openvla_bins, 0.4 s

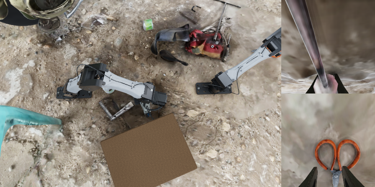R 821 -300 1066, 7 18 98, 8 98 -18, 43. L 4 12 1044, -9 -2 100, -95 31 -8, 23. Camera 1026, -1 -26 -96

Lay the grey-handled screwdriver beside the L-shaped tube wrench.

128 128 128 128 128 128 123 128 128 128 128 128 128 0
